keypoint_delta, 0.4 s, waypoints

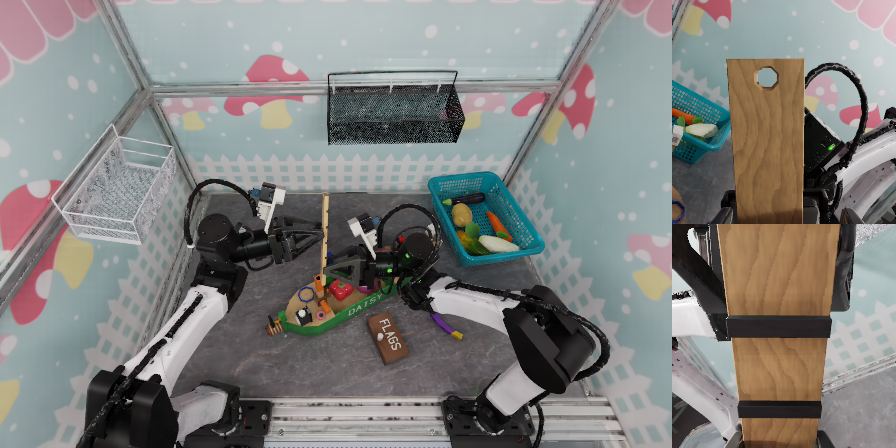R -18 585 356, -99 -11 -11, -15 53 84, 30. L -41 509 393, 98 -9 19, 12 -52 -85, 48. Camera 886, 0 78 63, 100 0 0

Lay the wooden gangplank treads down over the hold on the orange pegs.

R500500500496515525505484475 L515502506499502515496499505
